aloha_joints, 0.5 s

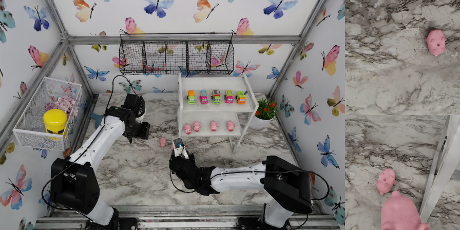R joints 68 99 51 13 45 23, 273 41 130, 87 26 -43, 31 -95 5, 23. L joints -17 90 78 -57 4 -7, 339 196 172, 33 -17 -93, -20 -97 11, 49. Camera -126 68 872, 63 -1 -77, -1 -100 1
[-0.298, 1.564, 1.362, -0.991, 0.078, -0.116, 0.55, 1.189, 1.724, 0.889, 0.220, 0.777, 0.401, 0.26]

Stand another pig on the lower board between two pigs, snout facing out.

[-0.421, 1.869, 1.585, -1.101, 0.022, -0.238, 0.56, 1.176, 1.503, 0.828, 0.050, 0.881, 0.475, 0.21]
